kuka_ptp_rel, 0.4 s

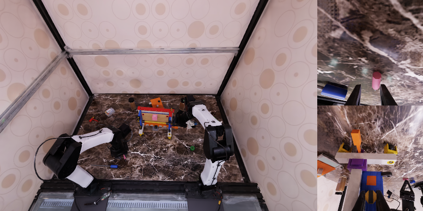R joints 10 105 82 -55 -31 108, 363 -157 123, 9 53 -84, -99 11 -4, 14. L joints -32 92 50 -54 7 -54, 178 171 27, -17 -5 -98, 41 -91 -2, 31. Camera -121 -72 885, 64 2 -77, 2 -100 -1

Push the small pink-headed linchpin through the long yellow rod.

R: GRIP(12.4)
L: PTP_REL {A1 0.03, A2 0.17, A3 -0.80, A4 1.02, A5 0.12, A6 0.12}
L: GRIP(30.5)
